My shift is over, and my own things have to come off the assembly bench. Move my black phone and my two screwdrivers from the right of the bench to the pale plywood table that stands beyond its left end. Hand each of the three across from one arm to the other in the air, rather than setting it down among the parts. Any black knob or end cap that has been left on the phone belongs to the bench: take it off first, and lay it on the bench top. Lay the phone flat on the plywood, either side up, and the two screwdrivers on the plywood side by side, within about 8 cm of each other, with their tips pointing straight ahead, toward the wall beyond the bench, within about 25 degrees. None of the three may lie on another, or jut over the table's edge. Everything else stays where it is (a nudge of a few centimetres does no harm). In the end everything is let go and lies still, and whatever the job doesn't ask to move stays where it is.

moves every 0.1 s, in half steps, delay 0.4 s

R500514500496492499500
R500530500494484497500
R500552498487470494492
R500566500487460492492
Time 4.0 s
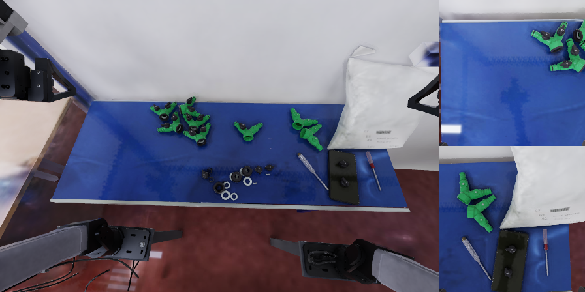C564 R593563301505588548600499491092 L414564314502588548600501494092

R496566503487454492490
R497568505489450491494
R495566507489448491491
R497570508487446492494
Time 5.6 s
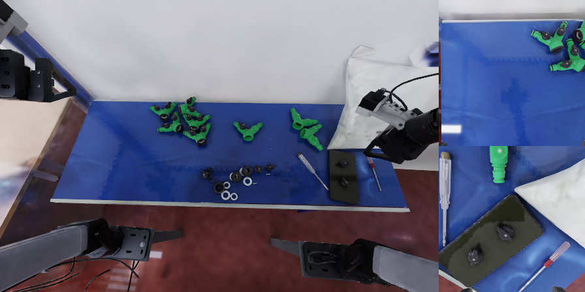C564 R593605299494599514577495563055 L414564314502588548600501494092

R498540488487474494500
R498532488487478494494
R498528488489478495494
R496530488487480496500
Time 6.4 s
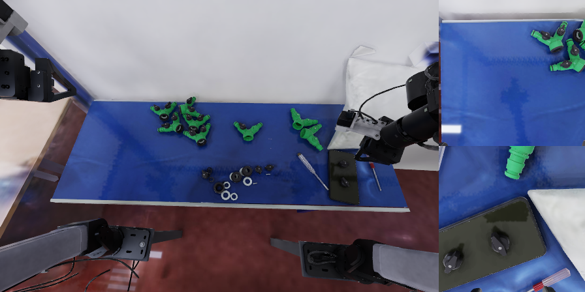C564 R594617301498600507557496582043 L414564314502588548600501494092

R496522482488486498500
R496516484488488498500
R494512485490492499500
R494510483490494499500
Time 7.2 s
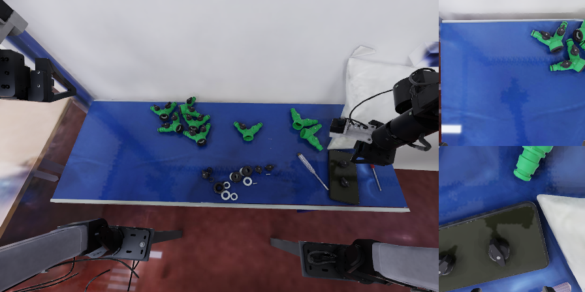C564 R594621301500600504549497587043 L414564314502588548600501494092

R496504484492498501500
R496502486494500501500
R496500488
R497500490
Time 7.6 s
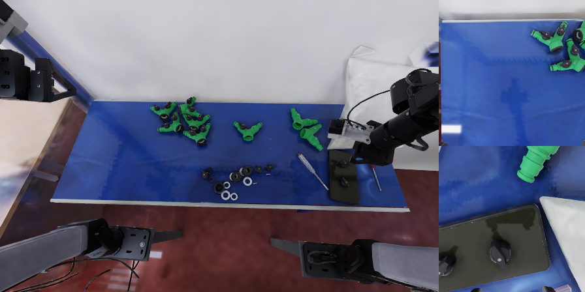C564 R594622301500600502547498588043 L414564314502588548600501494092

R499498494
hold
hold
hold
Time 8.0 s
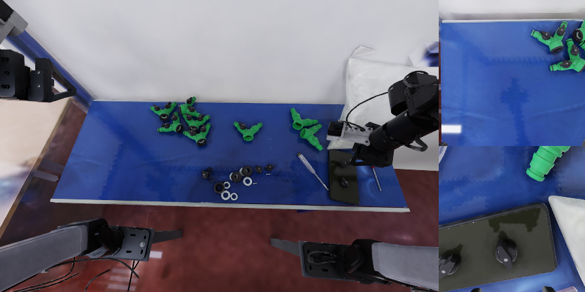C564 R593623299500600500547500588043 L414564314502588548600501494092

hold
R500516500
R500532498
R500540500
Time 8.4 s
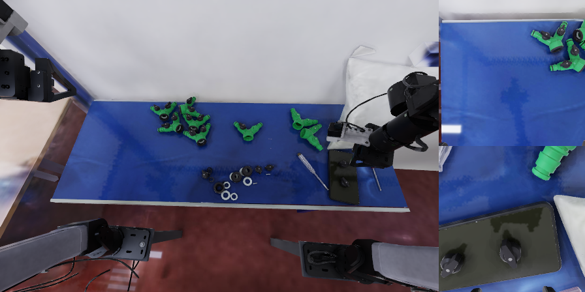C564 R593623299500600499547501588043 L414564314502588548600501494092

R504536516508502499500
R508530527512502496500
R508528529512500496500
R508526527510500497500
R508524525510502497500
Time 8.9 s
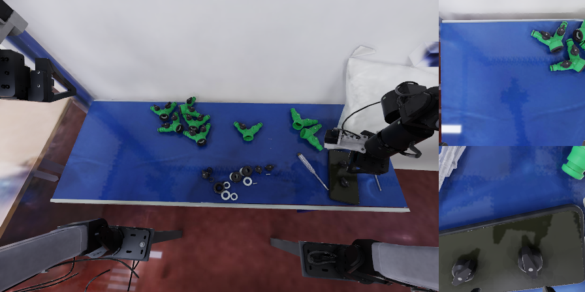C564 R592627295498600494547506588043 L414564314502588548600501494092

R508518525510502497500
R507518523510500499500
R507520523510500499500
R507518523508500499500
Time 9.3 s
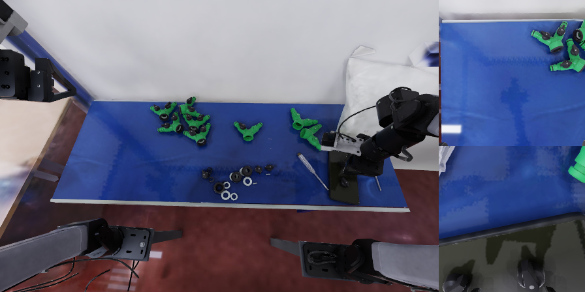C564 R592631295499600495547505588043 L414564314502588548600501494092

R507514521508500497500
R507508521508500497500
R507504521510500497500
R507504521508500499500
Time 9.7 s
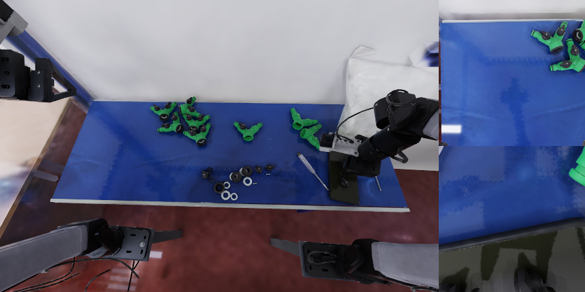C564 R592633295499600496547504588043 L414564314502588548600501494092

R507504519508502499500
R504502518508500499500
R504502514506500499495
R503502508502500500495
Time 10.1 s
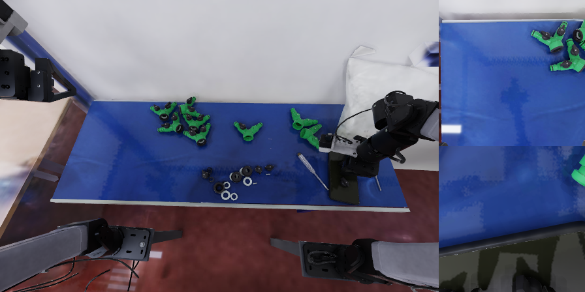C564 R592634296499600496547504588043 L414564314502588548600501494092

R502502502500500500494
R502500500500500500494
R500498500500500500494
R500498500500500500494
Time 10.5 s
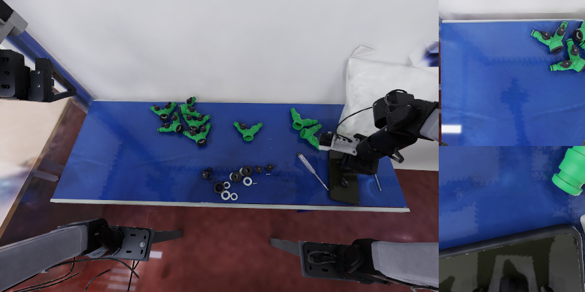C564 R593634298500600499547501588040 L414564314502588548600501494092

R500498500500500500494
R500498500500500500494
R500498500500500500494
R500498500500500500494
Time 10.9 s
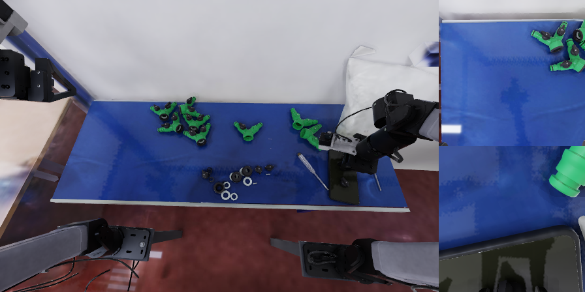C564 R593634298500600499547501588031 L414564314502588548600501494092

R500498500500500500494
R500498500500500500494
R500498500500500500494
R500500500500500500494
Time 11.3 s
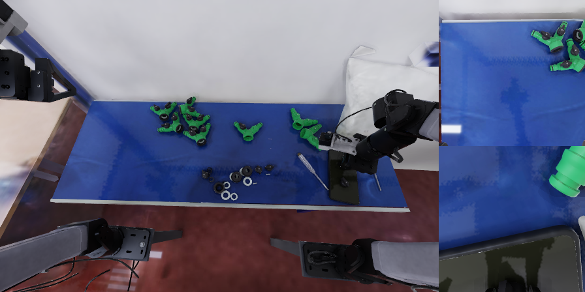C564 R593634298500600499547501588023 L414564314502588548600501494092

R500500500500500500495
R500498500500500500507
hold
hold
